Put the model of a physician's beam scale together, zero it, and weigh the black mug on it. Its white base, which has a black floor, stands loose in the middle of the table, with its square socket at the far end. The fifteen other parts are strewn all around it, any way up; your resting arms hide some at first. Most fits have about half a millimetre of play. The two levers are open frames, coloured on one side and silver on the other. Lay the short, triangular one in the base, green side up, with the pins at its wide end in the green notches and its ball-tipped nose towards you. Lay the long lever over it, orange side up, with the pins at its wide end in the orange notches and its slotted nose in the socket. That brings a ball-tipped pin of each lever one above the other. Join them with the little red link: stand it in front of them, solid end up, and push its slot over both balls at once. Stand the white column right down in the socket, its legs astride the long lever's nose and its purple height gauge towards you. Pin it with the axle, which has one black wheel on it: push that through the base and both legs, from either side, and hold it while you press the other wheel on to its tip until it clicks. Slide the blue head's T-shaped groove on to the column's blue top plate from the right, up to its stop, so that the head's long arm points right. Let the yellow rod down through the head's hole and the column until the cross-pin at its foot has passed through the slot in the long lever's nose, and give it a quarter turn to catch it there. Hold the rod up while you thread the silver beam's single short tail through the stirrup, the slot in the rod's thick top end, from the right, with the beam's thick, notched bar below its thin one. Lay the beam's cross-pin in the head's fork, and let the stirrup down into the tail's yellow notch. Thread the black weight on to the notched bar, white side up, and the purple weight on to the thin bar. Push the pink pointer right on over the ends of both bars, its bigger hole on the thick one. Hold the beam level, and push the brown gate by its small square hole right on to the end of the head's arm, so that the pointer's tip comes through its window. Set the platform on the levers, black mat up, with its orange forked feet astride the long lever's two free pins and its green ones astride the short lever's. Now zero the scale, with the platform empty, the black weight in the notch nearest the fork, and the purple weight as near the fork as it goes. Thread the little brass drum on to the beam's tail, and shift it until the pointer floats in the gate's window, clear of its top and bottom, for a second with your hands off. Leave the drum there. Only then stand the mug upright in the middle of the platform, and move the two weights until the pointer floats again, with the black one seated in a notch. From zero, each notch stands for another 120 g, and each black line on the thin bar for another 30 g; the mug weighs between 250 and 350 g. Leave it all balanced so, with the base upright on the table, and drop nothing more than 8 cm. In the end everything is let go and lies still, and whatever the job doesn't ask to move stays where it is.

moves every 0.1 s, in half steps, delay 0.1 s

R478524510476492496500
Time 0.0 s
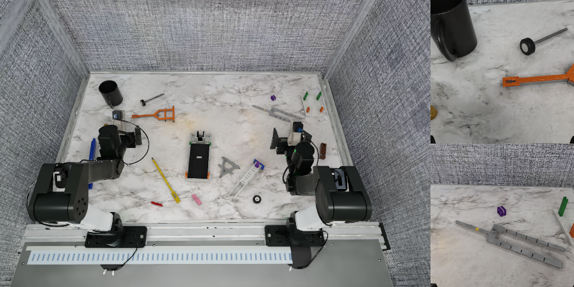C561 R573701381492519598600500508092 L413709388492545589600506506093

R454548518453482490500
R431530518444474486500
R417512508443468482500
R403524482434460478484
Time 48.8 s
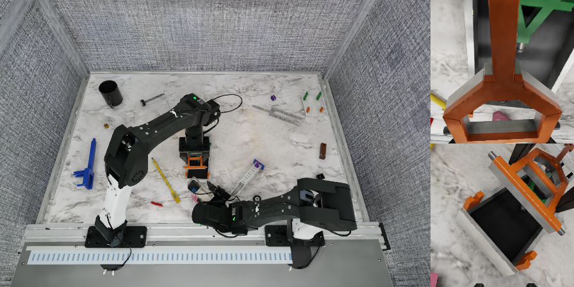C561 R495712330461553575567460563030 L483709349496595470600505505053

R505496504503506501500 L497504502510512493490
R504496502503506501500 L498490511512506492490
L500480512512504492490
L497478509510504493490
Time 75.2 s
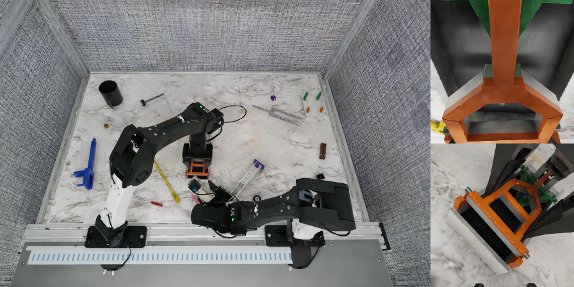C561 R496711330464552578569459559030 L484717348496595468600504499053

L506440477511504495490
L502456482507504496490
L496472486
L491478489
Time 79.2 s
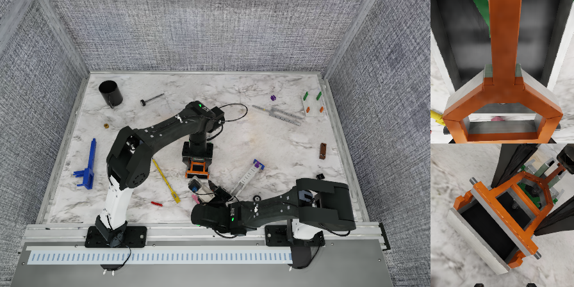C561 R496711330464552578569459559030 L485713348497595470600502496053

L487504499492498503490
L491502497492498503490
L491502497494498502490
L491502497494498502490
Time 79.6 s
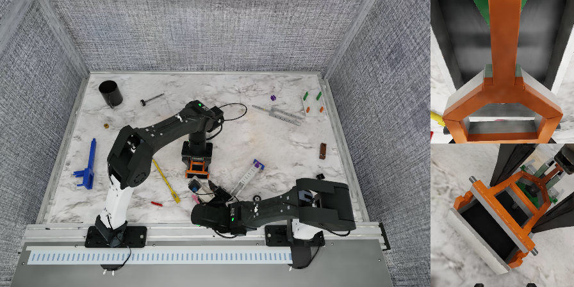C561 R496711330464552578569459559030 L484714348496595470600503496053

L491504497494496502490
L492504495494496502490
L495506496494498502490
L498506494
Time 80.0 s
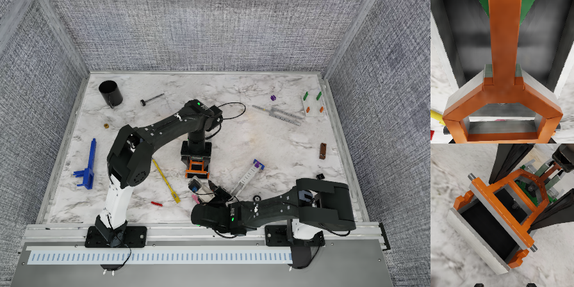C561 R496711330464552578569459559030 L483714348496595468600503497053

L500506496
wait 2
L502504499
L502504499
L502504499
L502506499
L502506499
L502506499
L503506498
L503508498
L503508498
L503508498
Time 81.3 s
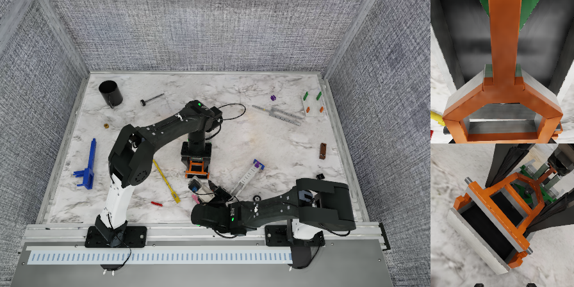C561 R496711330464552578569459559030 L483715348496594466600503497053

L503508498
L503506498
L501504497
hold
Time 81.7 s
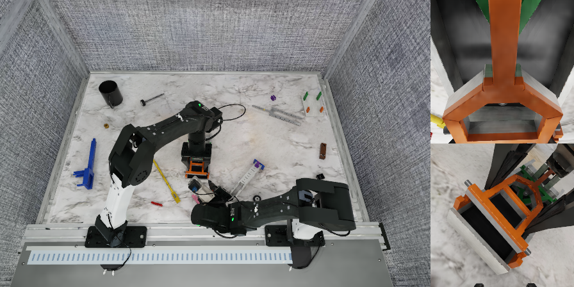C561 R496711330464552578569459559030 L483716348496594466600503497053

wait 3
L501500502
hold
L503502501
hold
hold
L503504501
L503504501
L503504501
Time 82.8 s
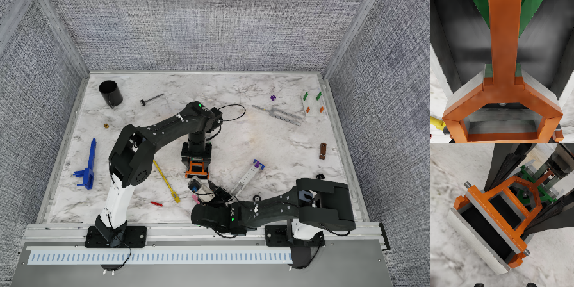C561 R496711330464552578569459559030 L483716348496594467600503497053

L504504500
L504504500
L504502500
L504500500
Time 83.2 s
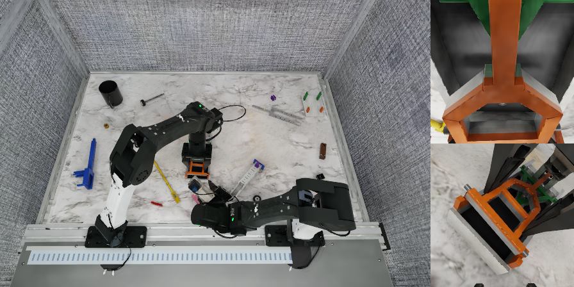C561 R496711330464552578569459559030 L484717348496594466600503497053

L504502500
L504502500
L504502500
L504502500
L503504501
hold
L501502502
L500502500
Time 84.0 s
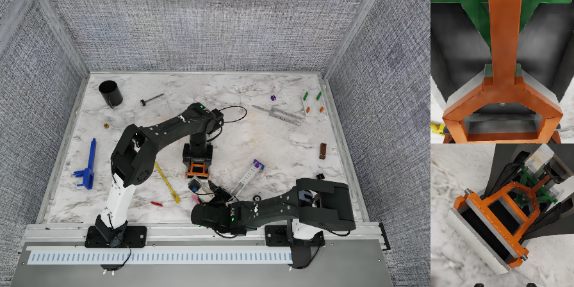C561 R496711330464552578569459559030 L484718348496594466600503497053

L498504501
L498504501
L498504501
L498504501
L498504501
hold
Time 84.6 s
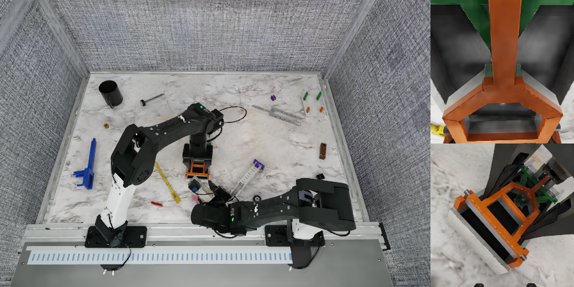C561 R496711330464552578569459559030 L484718348496594466600503497053

hold
hold
L499496498
L499496498
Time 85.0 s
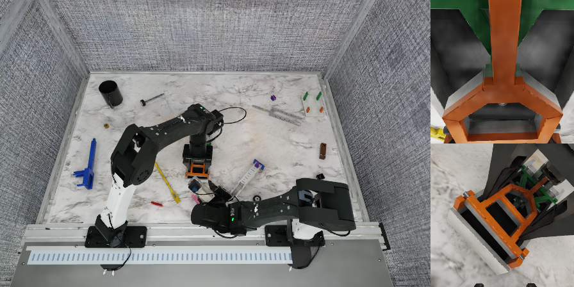C561 R496711330464552578569459559030 L484719348496594467600503497053

L499496498
L499496498
L499496498
L499496498
L499496498
L499496498
L499496498
L499496498
L499496498
L499496498
L499496498
L499496498
L499496498
L499496498
L499496498
L499496498
L499496498
L499496498
L499496498
L499490498
L498484497
L496482498
L494478499499500503490
L488474500502500503490
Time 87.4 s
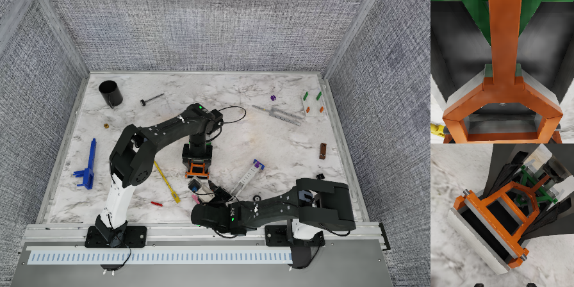C561 R496711330464552578569459559030 L484718347497594466600503498053

L484472505507502503490
L480468510511500502490
L476468511511500502490
L472474511512498504490
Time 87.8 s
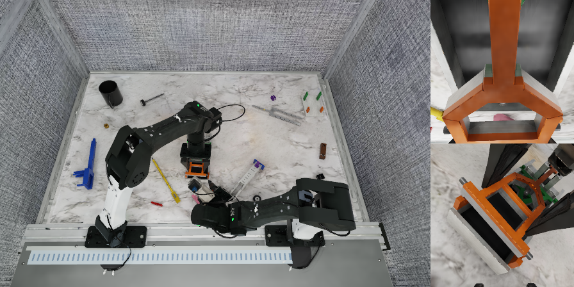C561 R496711330464552578569459559030 L483713346498594466600501496053

L469480515512498504490
L474490519512498504490
L481496522512498504490
L490510521509498503490
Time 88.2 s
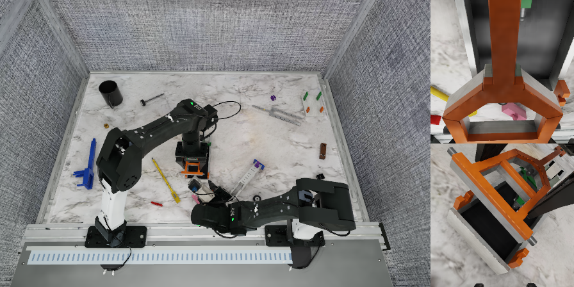C561 R496711330464552578569459559030 L480708345499595469600501497053

L495520518508498505490
L496520519508498505490
L500518522509500503490
L502514525508500502490
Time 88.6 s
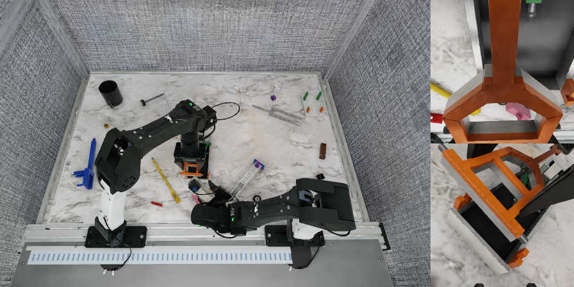C561 R496711330464552578569459559030 L479709344497595469600502497053

L502514525508498502490
L501514523508498502490
L502514525508500502490
L501512521508498502490
L501510516506498501490
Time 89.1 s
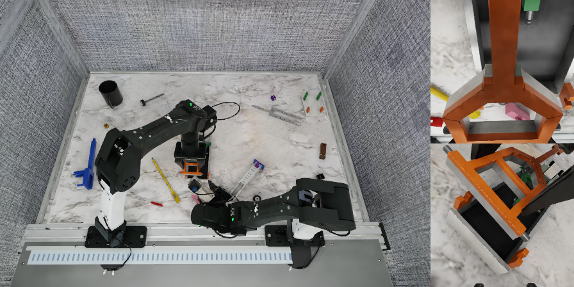C561 R496711330464552578569459559030 L479709345498596471600502497053

L500510512
L500508507
L499508503
L500506500
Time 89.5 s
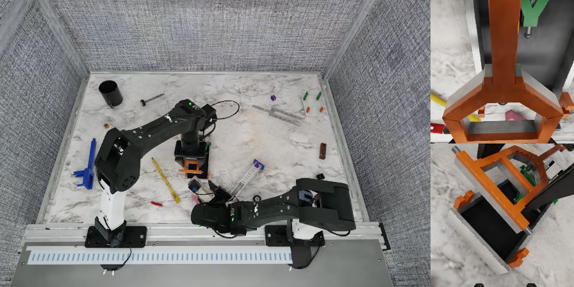C561 R496711330464552578569459559030 L479709347498596473600502498053

L502504499
hold
hold
hold
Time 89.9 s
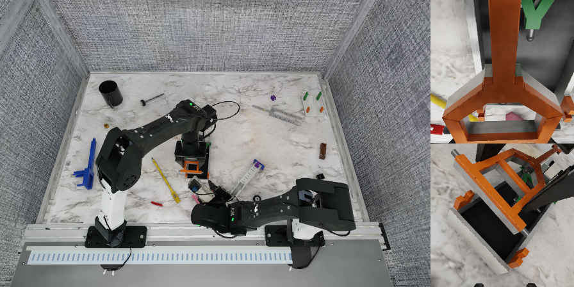C561 R496711330464552578569459559030 L479710347497596473600502498053

hold
L504502500498500501490
L507504500496500500490
L509506499
L509506496494500502490
L508504495493500500490
L511502495493502500490
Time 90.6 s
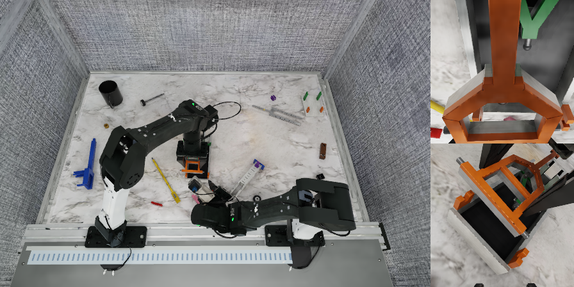C561 R496711330464552578569459559030 L480712348496596472600503498053

L512502492493502500490
L511502491493502500490
L512504490493502500490
L512504490491502501490
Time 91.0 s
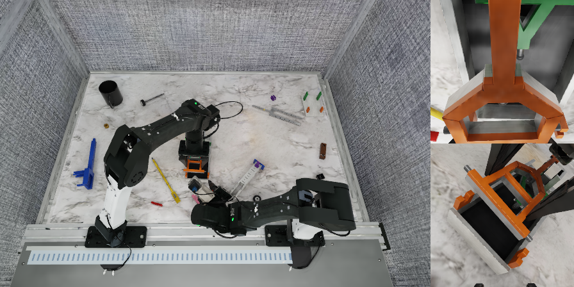C561 R496711330464552578569459559030 L481713349496595470600504498053

L510502489493502500490
L506502487493500500490
L504502483493502500490
L504502483493502500490
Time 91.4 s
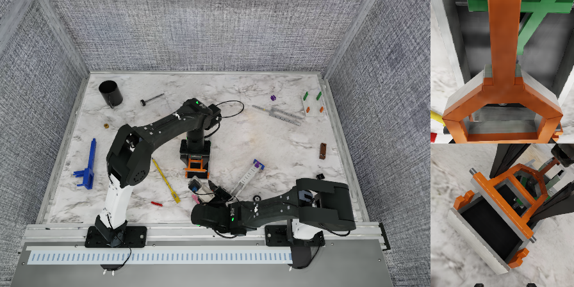C561 R496711330464552578569459559030 L482714350496595470600503498053

L504502483493502500490
L504502483493502500490
L502502484493500500490
L503504486493500500490
L503504486493500500490
L503506486493500500490
L501506487
L502508489
L501508490
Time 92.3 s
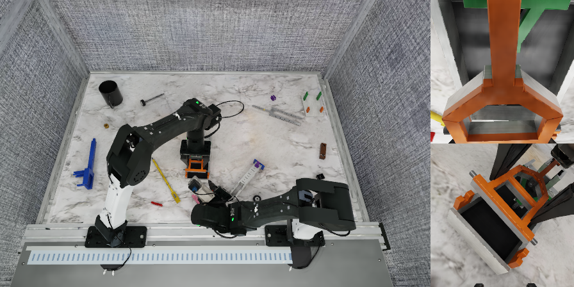C561 R496711330464552578569459559030 L483714350497595469600503499053

L501508490
L501508490
L501510490
L501510490
L502510492
L503512491
L503512491
L502512492
L502512492
L500510496
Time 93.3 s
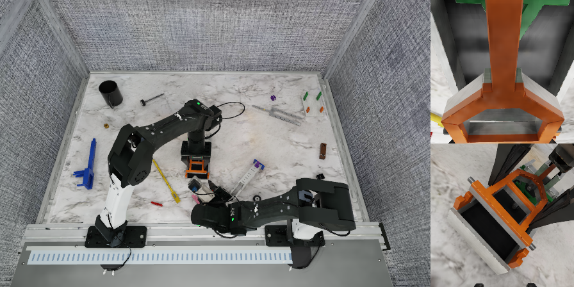C561 R496711330464552578569459559030 L483715348497594466600503499053

L496500505
L496494505
L496494505
L496494505
L496494505
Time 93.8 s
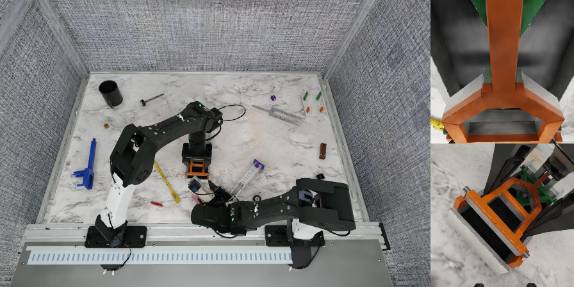C561 R496711330464552578569459559030 L484717348497594465600503499053

L496492505
L498492504
L498492504
L498492504
L499492503
L499492503
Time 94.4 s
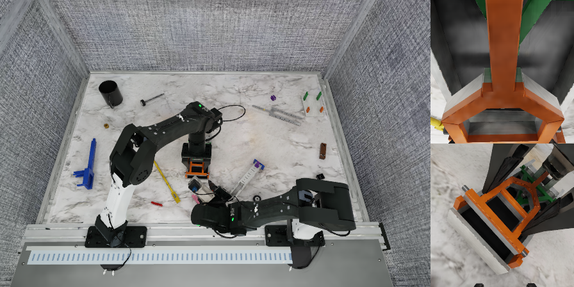C561 R496711330464552578569459559030 L483717348496594465600504499053

L500494504
L502496503
L501500502
hold
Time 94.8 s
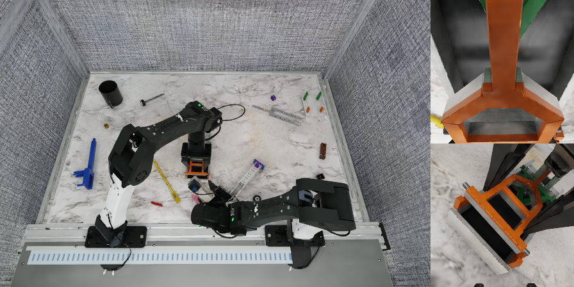C561 R496711330464552578569459559030 L483716348496594466600503498053

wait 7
L501500502500500500490
hold
L501502502498500501490
hold
hold
L503502501496502500490
L502504499
L501508497
L498514494495502503490
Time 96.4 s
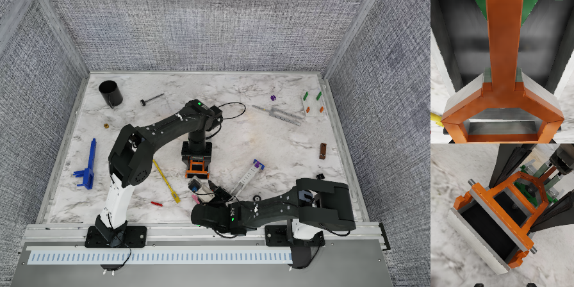C561 R496711330464552578569459559030 L484714348497594467600502498053

L497514495495500503490
L498510497
L499506498496500500490
L501502497
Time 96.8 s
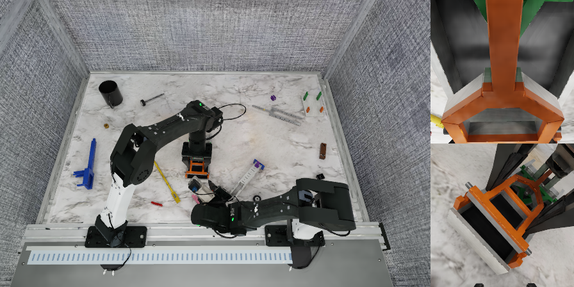C561 R496711330464552578569459559030 L484716348496594465600504498053

hold
L503498498
hold
L503498501
L503500501
L504500500
L504502500
L506502501
L506504501
L506504501
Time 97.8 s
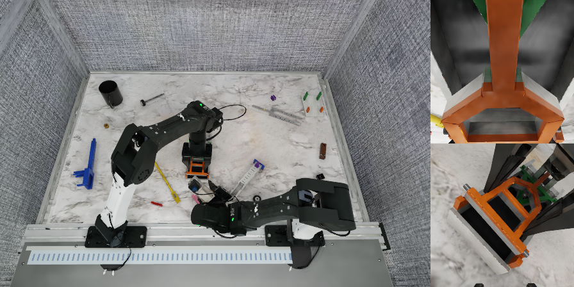C561 R496711330464552578569459559030 L484716348496593464600504498053

L504506502
L502506503
L502506503
L502506503
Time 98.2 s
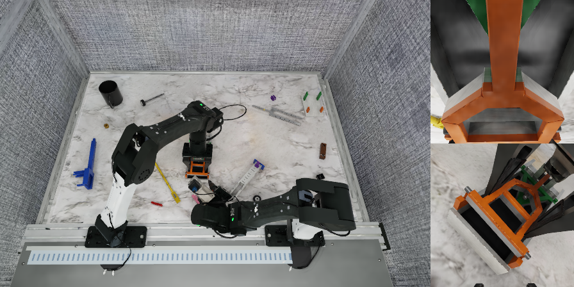C561 R496711330464552578569459559030 L484717348496593463600503498053

L502508503
L502508503
L502506503
L500506504
L500506504
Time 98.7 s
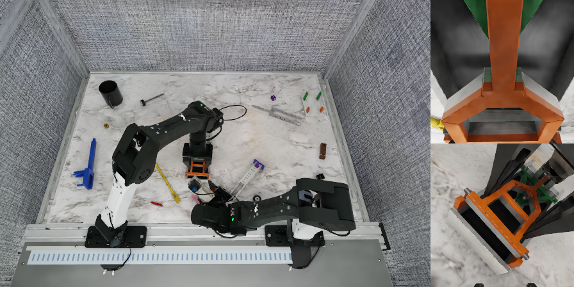C561 R496711330464552578569459559030 L484717348496593463600504498053

L499508503
L499508503
L499508503
L498510501
L498510501
L498508501
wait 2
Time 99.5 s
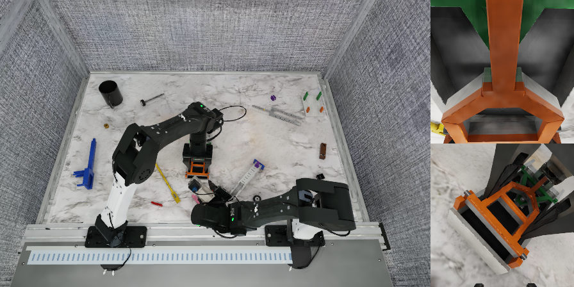C561 R496711330464552578569459559030 L484718348496593464600504498053

hold
hold
hold
L500500500
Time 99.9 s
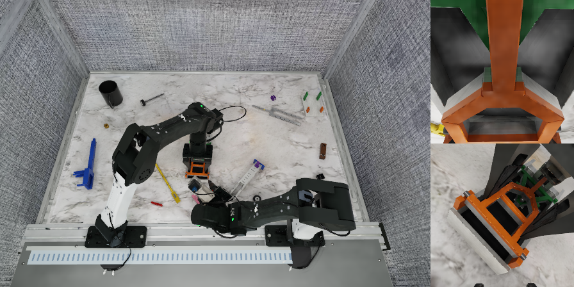C561 R496711330464552578569459559030 L484719348496593464600503498053

hold
L500500500
L500502500499500498490
hold
L502502499501500497490
L503502498500502496490
L502502499500500493490
L502500499500500493490
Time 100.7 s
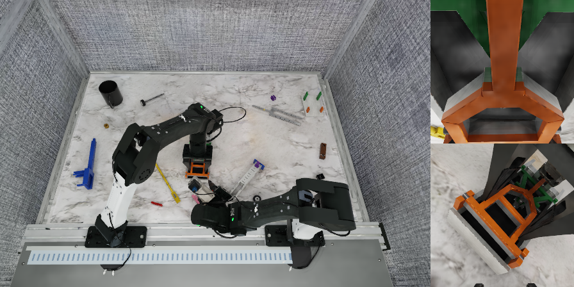C561 R496711330464552578569459559030 L484719348496593464600503498053

L501502497499500491490
L501500497498500494490
hold
hold
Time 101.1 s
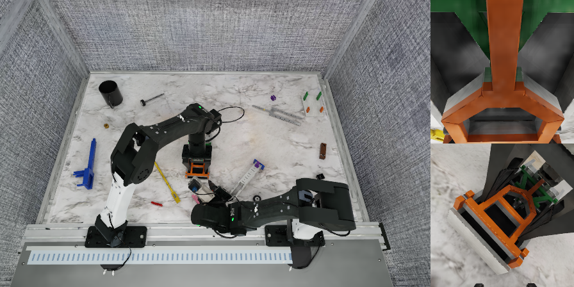C561 R496711330464552578569459559030 L484720348499593463600501498053

hold
L501500497499502498514
L499500498500500500514
L499498498500500500513
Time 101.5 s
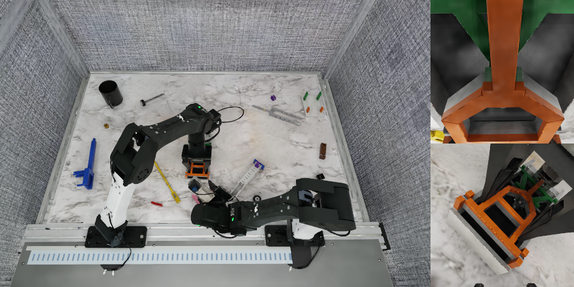C561 R496711330464552578569459559030 L484720348500593463600500498059

L499494498
L500494500
L500494500
L500494500
L500494500
L500494500
L500494500
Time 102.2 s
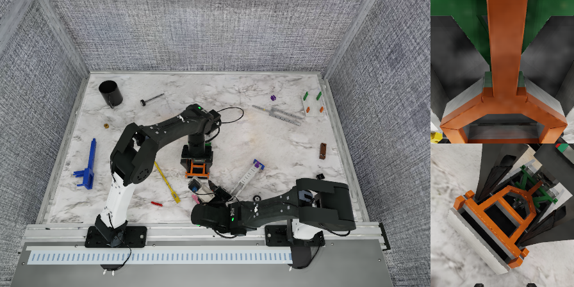C561 R496711330464552578569459559030 L484721348499593463600500498066

L500494500
L501496502
L501496502
L501496502
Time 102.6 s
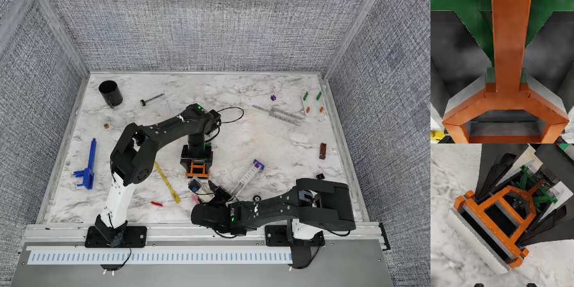C561 R496711330464552578569459559030 L484720347499593463600500498066

hold
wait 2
R499490484490488492500 L497484499498502501500
R501482468479478485500 L493470500497502502500
R488456444467464486500 L498454508497508495500
